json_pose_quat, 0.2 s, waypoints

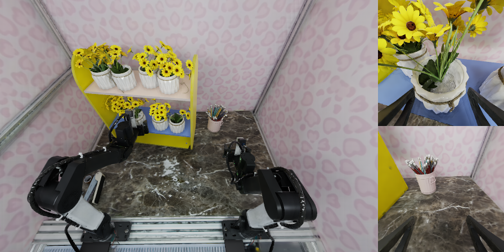R 374 -314 112, 97 -2 -25, -2 -100 -1, 94. L 492 233 188, 96 4 -27, 5 -100 1, 94. Camera -44 -56 799, 64 -1 -77, -1 -100 0
{"right": {"position": [0.374, -0.314, 0.112], "rotation": [0.002, 0.790, -0.014, 0.613], "gripper": 0.094}, "left": {"position": [0.492, 0.233, 0.188], "rotation": [0.011, -0.798, -0.022, -0.602], "gripper": 0.094}}

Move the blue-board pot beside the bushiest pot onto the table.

{"left": {"position": [0.521, 0.234, 0.179], "rotation": [0.010, -0.800, -0.011, -0.599]}}
